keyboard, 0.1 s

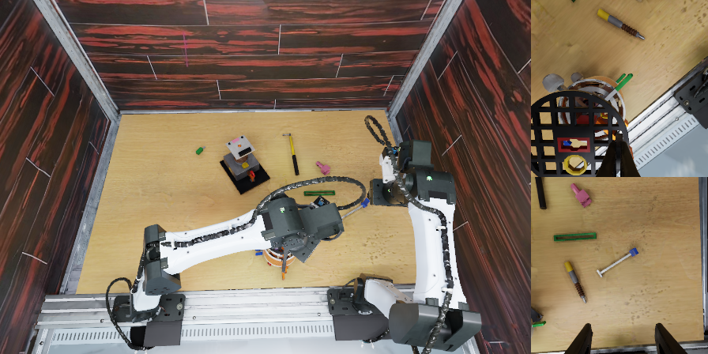R 319 706 356, 1 93 38, 100 0 -3, 51. L 91 721 232, 19 96 21, 76 0 -65, 6. Camera 936, 1 86 50, 100 -1 0

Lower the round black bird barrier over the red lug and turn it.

L> x6
